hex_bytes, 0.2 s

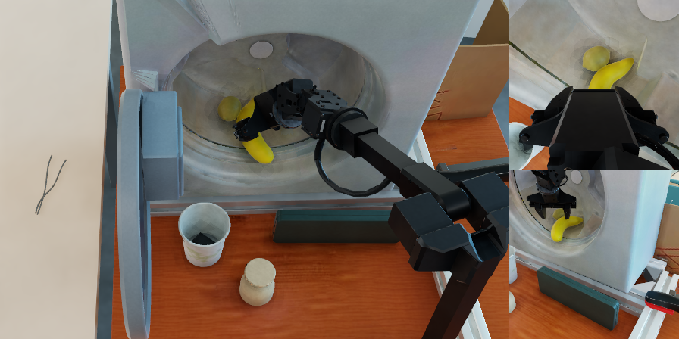R 62 692 579, -35 82 46, 80 1 60, 47. Camera 842, 7 81 58, 100 -9 0

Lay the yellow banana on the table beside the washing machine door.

7E47F88158077F37FB27B
